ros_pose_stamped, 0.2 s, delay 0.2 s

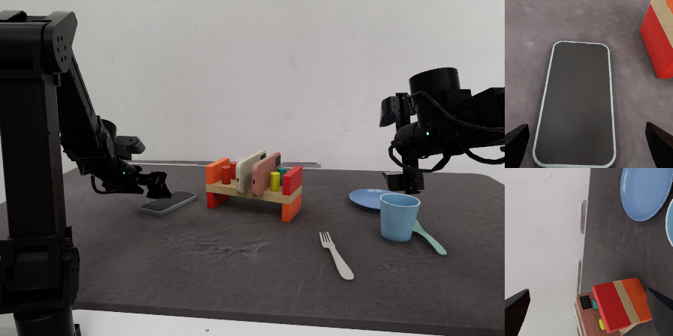R 337 -177 194, 92 20 -35, -33 -9 -94, 87. L 431 325 54, 71 -35 -62, -40 -92 7, 87. Camera -355 3 346, 96 10 -27, 10 -99 0
right_pose: {position: {x: 0.3366, y: -0.1772, z: 0.1938}, orientation: {x: -0.642, y: 0.511, z: -0.363, w: 0.442}}
right_gripper: {position: 0.0870}
left_pose: {position: {x: 0.4308, y: 0.3248, z: 0.0537}, orientation: {x: 0.883, y: -0.169, z: 0.423, w: 0.118}}
left_gripper: {position: 0.0871}

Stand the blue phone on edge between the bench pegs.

right_pose: {position: {x: 0.3363, y: -0.1774, z: 0.1947}, orientation: {x: -0.642, y: 0.510, z: -0.364, w: 0.443}}
right_gripper: {position: 0.0875}
left_pose: {position: {x: 0.4367, y: 0.3303, z: 0.0466}, orientation: {x: 0.878, y: -0.193, z: 0.428, w: 0.094}}
left_gripper: {position: 0.0878}
